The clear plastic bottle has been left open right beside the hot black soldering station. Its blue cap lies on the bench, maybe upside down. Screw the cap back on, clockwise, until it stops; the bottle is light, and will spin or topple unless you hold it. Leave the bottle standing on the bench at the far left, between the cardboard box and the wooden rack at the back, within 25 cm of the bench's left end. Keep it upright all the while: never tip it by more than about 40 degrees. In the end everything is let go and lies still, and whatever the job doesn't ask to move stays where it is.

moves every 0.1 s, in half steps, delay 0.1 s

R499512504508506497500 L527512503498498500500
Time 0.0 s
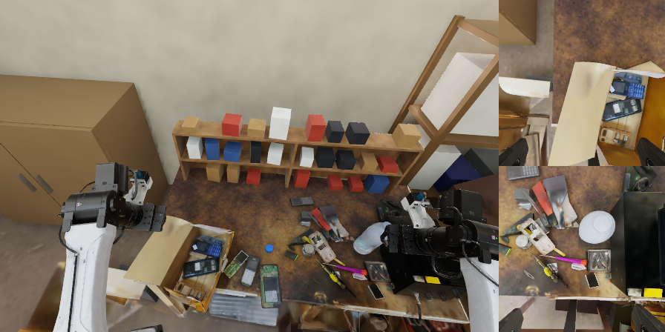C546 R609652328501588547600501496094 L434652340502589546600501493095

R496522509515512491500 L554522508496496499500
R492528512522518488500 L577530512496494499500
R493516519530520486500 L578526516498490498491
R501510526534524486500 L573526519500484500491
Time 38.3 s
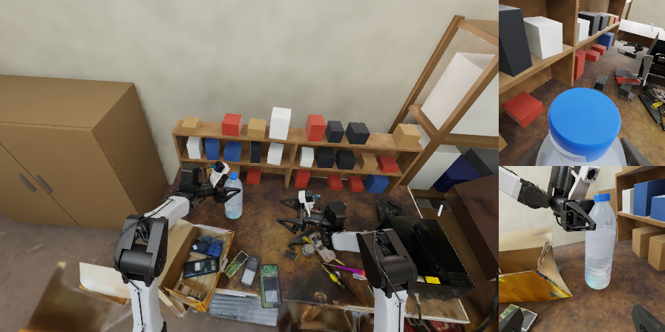C546 R533686372402497520519515597094 L493682398586525544547490412063

R500478500514502499500 L411452514511460496500
R500476500514502501500 L405446515513458496500
R500474500514502501500 L403448516513458496500
R500474500514502501500 L411454514511460496500
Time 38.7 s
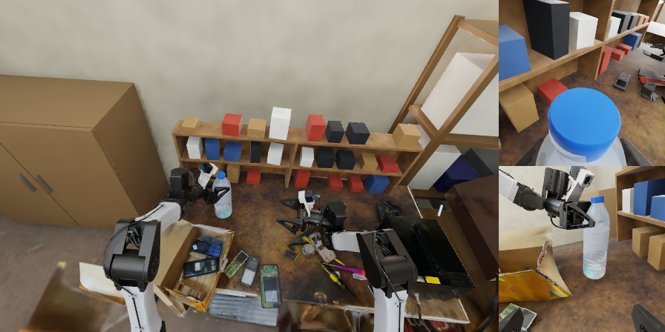C546 R533687372402498520519515597094 L480682399576526559563491423063

R500476500514502501500 L405458513511458496500
R500476500514502501500 L401458514511456496500
R500476500514502501500 L406456511513460496500
R500476500514502501500 L401454514513458496500
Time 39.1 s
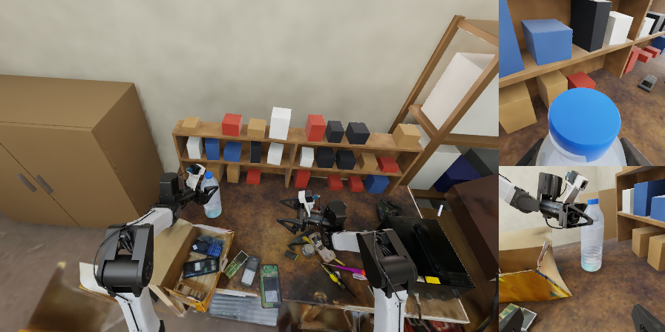C546 R533687372402498520519515597094 L467684401563527573577491436063

R500476500514502501500 L404456511514458498500
R500478500512502500500 L418456509514464498500
R500480500510502500500 L426460505514468498500
R500480500510502500500 L434464506513472496500
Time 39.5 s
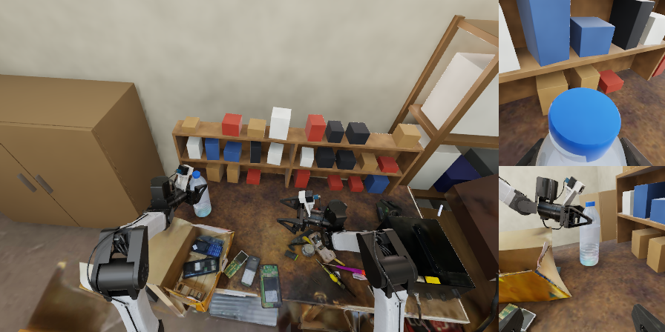C546 R533686372402497520519513597094 L457685403552527581585492448063

R500480500510502500500 L445464502513476496500
R500480500510502500500 L458472502511482496500
R500480500510502500500 L467482498511486496500
R500480500510502500500 L471484497510488498500
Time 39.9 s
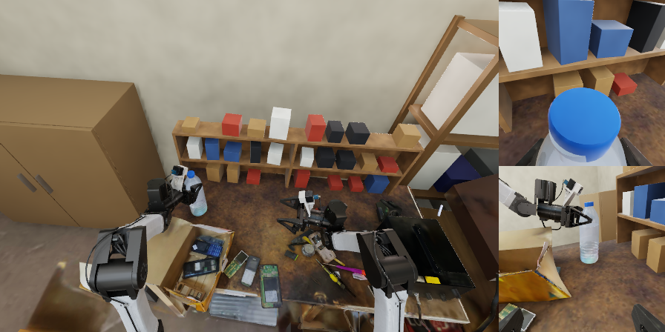C546 R533686372402497520519513597094 L452685404545525586589493455063

R500480500508502501500 L473490499508490497500
R500482500508502501500 L475498498506490497500
R500488500506502501500 L477504498506492497500
R500490500 L477508498504492497500
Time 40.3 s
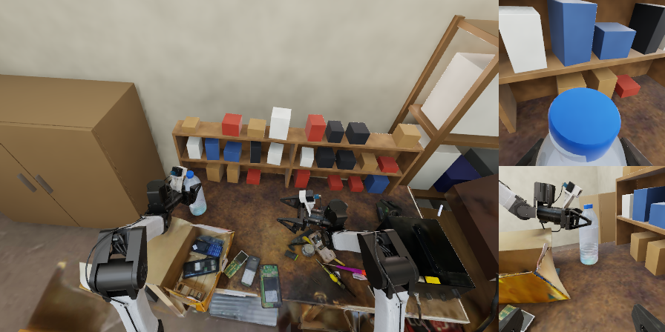C546 R533685372402497520519511597094 L452685403544523587590494456063

R500490500 L480508500501494496500
R500490498 L479508498501494496500
R500490498 L479508498499494496500
R500492498 L479508498499494496500
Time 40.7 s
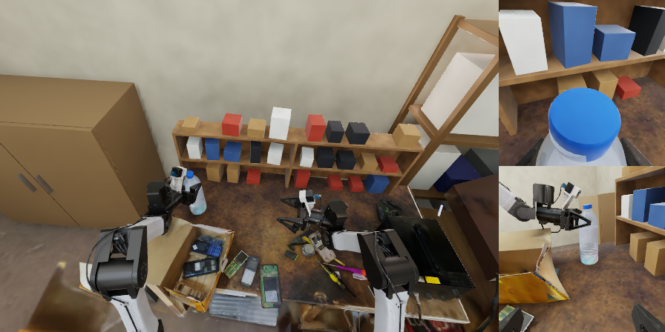C546 R533685372402497520520511597094 L451685404544521587590495456063

R500490498 L479508498499494496514
R500492498 L479506498499494496505
R500492498 L479504496499494496500
R500492498 L481496495499494496495
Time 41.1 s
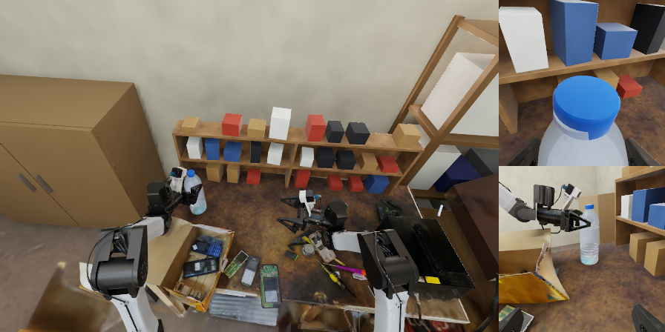C546 R533685372402496520520511597094 L451686404544522587590495456070

R500492498 L481494497499494496505
R500492498 L481492497500494498505
R500492500 L481492497500494498500
R500494500 L481492497502494498500
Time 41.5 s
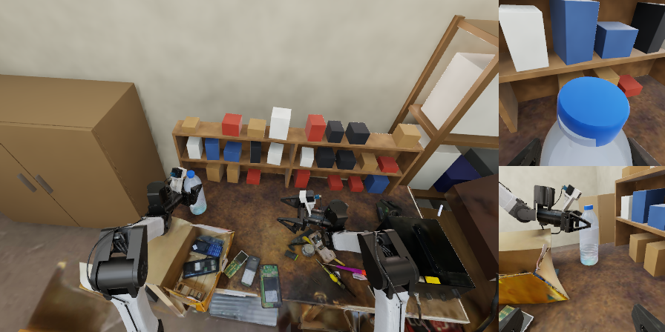C546 R533684372402496521520510597094 L451686404543522587590494457072

L481490497502494498506
L481490497502494498506
L481488497502494498500
L483488497502494498500
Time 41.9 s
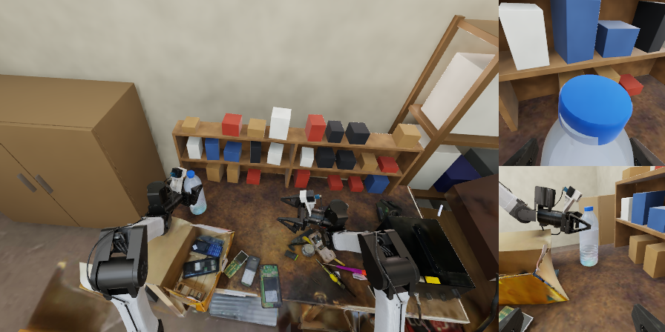C546 R533684372402496521520509598094 L451686404543523587590494457078

L483488497502496498500
L483488497502496498500
L483488497504496497500
L483488497504496497500
L483488497504496497506
L483488497504496497506
L483488497504496497500
L487488496
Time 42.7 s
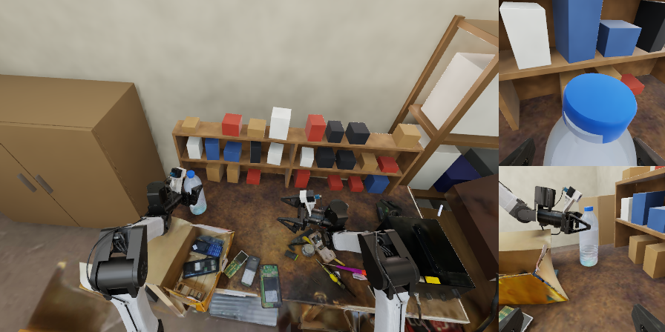C546 R533684372402496521520509598094 L450686404542523588591494458083

L493488497
L500486498
L500484498
L500486498
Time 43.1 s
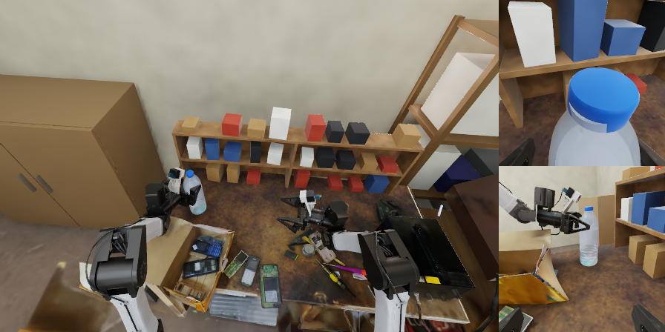C546 R533684372402496521520509598094 L449687404541523588591494459083

L500486498
L500486498
L500486498
L500486498
L500486498
L500486498
L500486498
L500486498
L500486498
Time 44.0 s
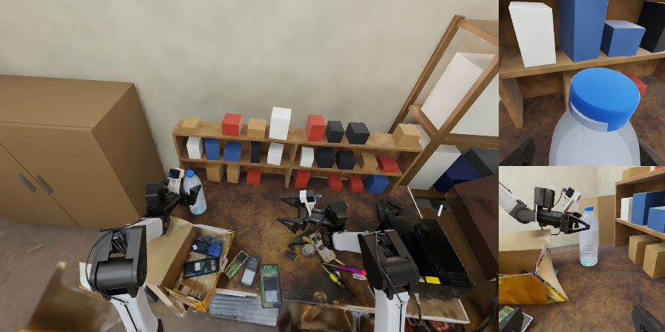C546 R533684372402496521520509598094 L449687403541522588591494459083

L500488500
L502494500
hold
hold
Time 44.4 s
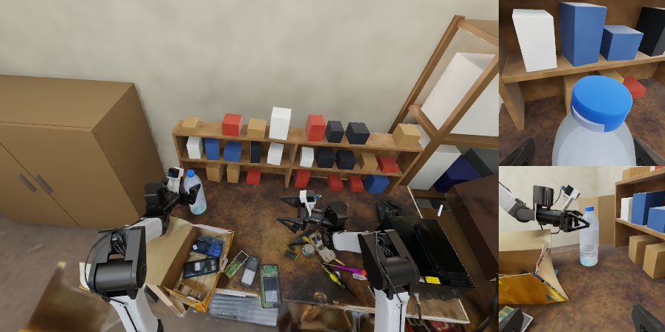C546 R533684372402496521520509598094 L449685403541521589591494459083

hold
L504500497500500500512
L505500493500500500512
L500490480500500500506
L496480466
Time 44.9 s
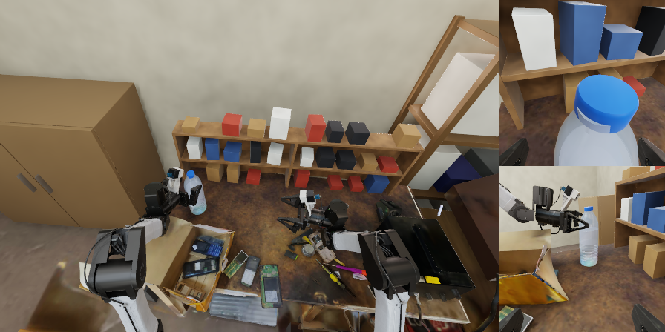C546 R533684372402496521520509598094 L449685402541521589591494459094

L485466450
L477462443
L476472445
L483486452492504499500
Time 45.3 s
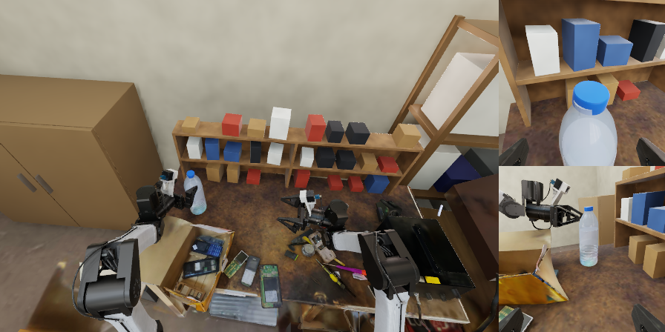C546 R533684372402496521520509598094 L445677395540518590592495461094

L491502461490504500500
L494510467488504500500
L497512470490504500500
L498512476490504500500
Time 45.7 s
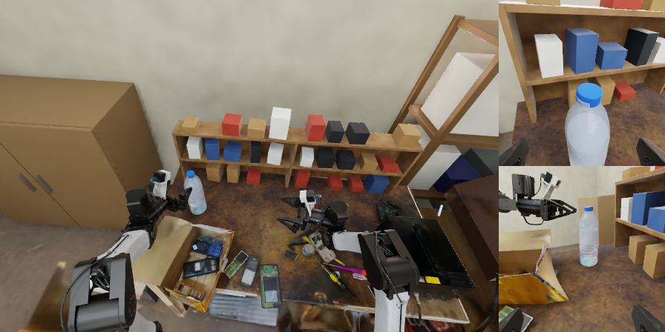C546 R533684372402496521520509598094 L443673389540518590592495461094

L498512480492504501500
L499512482492504501500
L497512482492504501500
L497510482494504501500
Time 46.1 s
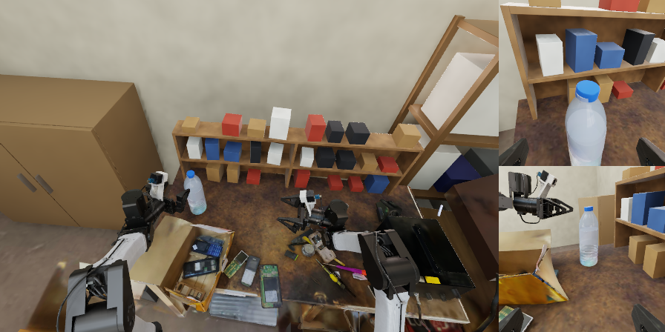C546 R533684372402496521520509598094 L441671386540518590592494461094

L499512486494504501500
L502514489494504501500
L505518493492504501500
L503518495494504503500
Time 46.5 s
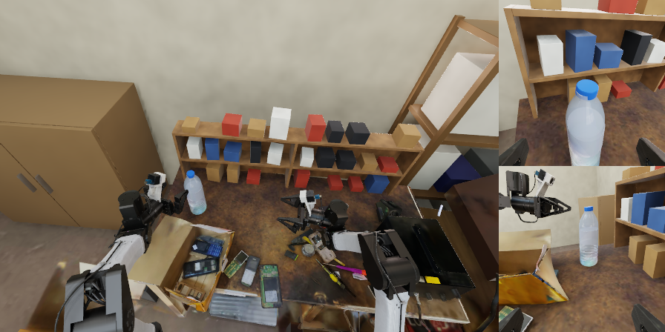C546 R533684372402496521520509598094 L441671385540518590591493460094

L503516495494502503500
L502516498494502503500
L502516498494502501500
L502516498494502501500
L502516498494502501500
L502514498494502501500
L502514498494502501500
L502514498
L502514498
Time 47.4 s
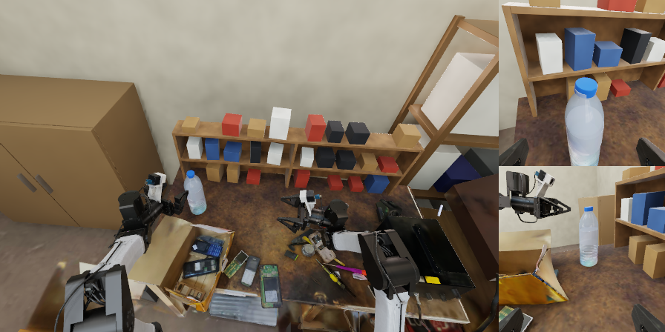C546 R533684372402496521520509598094 L441671384541519589591493460094

L502514498
L502512500
L502510500
L502510500
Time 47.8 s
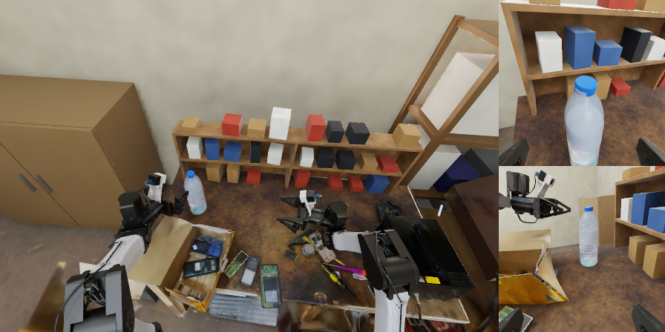C546 R533684372402496521520509598094 L441672384541520589591493460094

L502510500
L502510500
L502510500
L502510500
L502508500
L502506500
L500504500
L500504502
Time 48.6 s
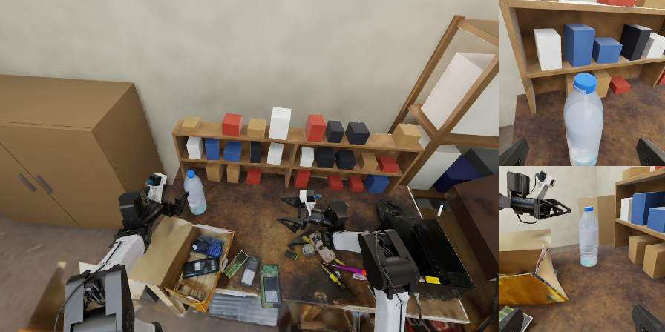C546 R533684372402496521520509598094 L441672384541521589591493459094

hold
hold
hold
hold
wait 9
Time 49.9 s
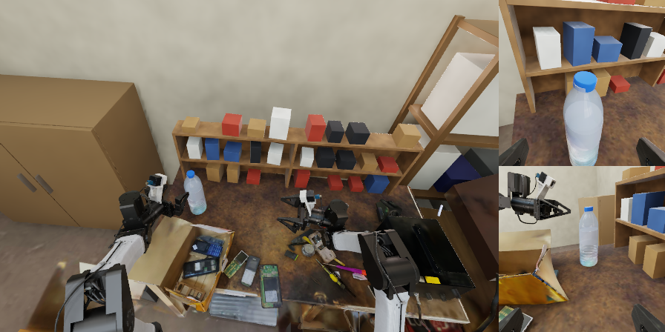C546 R533684372402496521520509598094 L441673384541521589591493459094

hold
hold
hold
hold
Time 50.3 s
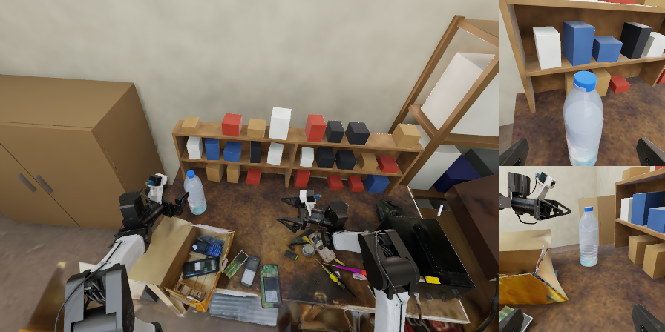C546 R533684372402496521520509598094 L441673384541521589591493459094

hold
hold
hold
hold
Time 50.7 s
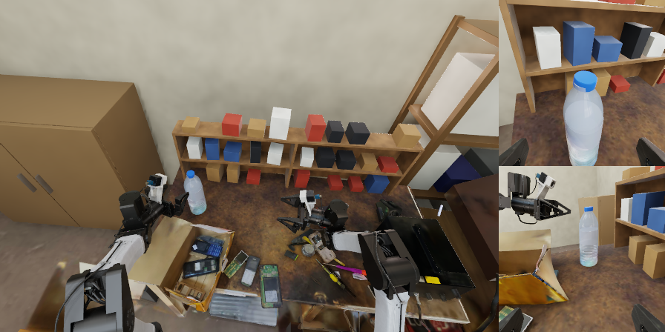C546 R533684372402496521520509598094 L441673384541522589591493459094

hold
hold
hold
hold
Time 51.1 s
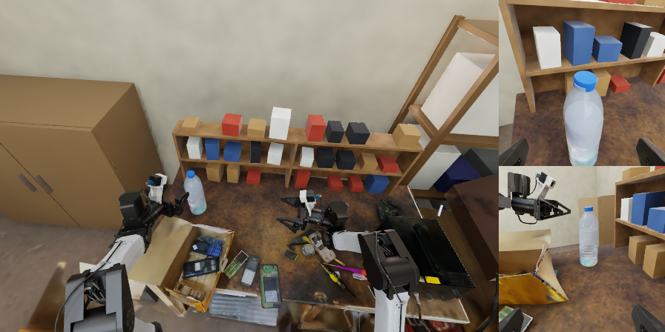C546 R533684372402496521520509598094 L441673384541522589591493459094

done
